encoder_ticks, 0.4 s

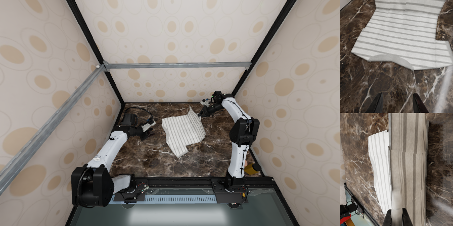R joints 2 127 119 -76 -41 -2, 447 -179 161, 7 66 -75, 13 -75 -65, 11. L joints -1 76 54 -39 42 49, 299 185 168, 35 -67 -65, -89 -46 1, 37. Camera -57 63 797, 64 0 -77, -1 -100 0
2073,3488,3403,1185,1581,2029,11,2034,2909,2665,1599,2521,2609,37

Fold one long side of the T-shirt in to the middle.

2006,3527,3402,1229,1531,1918,0,2034,2909,2665,1599,2521,2609,38
